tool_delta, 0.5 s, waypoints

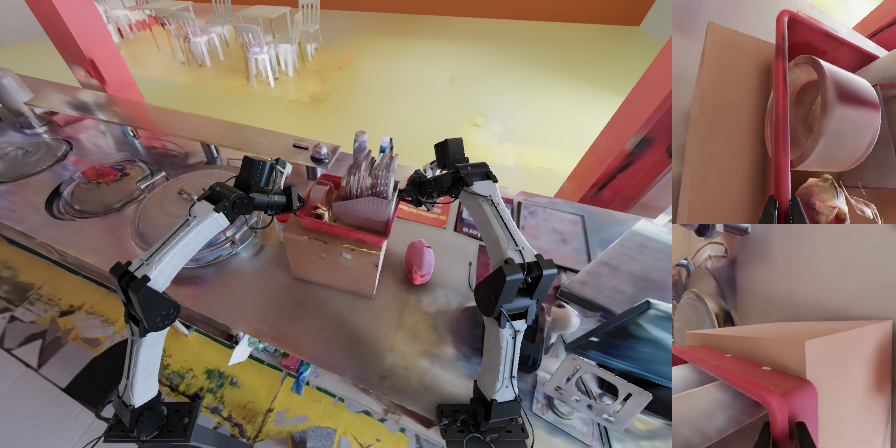R 180 551 615, -53 68 51, 65 71 -27, 14. L -108 546 587, 59 60 55, 81 -50 -32, 8. Camera 836, -2 74 68, 100 2 0

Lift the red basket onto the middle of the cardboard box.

R497503496500498500515 L500496497500498500519
